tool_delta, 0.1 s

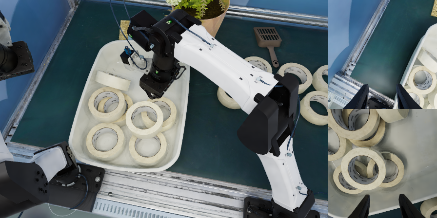R -22 581 374, -17 98 5, 52 4 85, 41. L -356 484 380, -14 87 47, 95 -1 31, 42. Camera 746, 0 88 47, 100 0 0

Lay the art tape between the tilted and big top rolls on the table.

R508497514496498506501 L500500500500500500499
